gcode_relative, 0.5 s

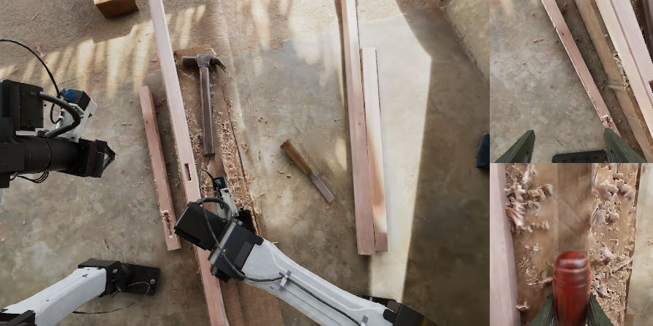R 176 36 113, 26 10 -96, 36 -93 0, 30. L 271 322 253, 32 -3 -95, -9 -100 0, 69. Camera 148 -13 771, 26 5 -96, 12 -99 -1

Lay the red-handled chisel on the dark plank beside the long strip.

T1 G91 G1 X0.3 Y0.9 Z-6.1 A0.1 B-0.1 C-0.2 S0.0
T2 G91 G1 X0.0 Y0.0 Z0.0 A0.0 B0.0 C0.0 S70.3
